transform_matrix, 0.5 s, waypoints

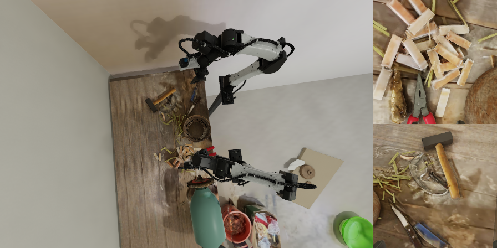R 267 -255 284, 61 15 -78, 24 -97 0, 87. L 262 170 119, 39 -13 -91, 16 -96 21, 30. Camera 313 93 960, -1 -14 -99, -100 9 0
right matrix: 0.754 0.235 0.613 0.267 0.182 -0.972 0.149 -0.255 0.631 -0.001 -0.776 0.284; gripper: 0.087
left matrix: 0.907 0.161 0.388 0.262 0.228 -0.965 -0.132 0.170 0.353 0.208 -0.912 0.119; gripper: 0.030

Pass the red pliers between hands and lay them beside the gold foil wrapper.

done
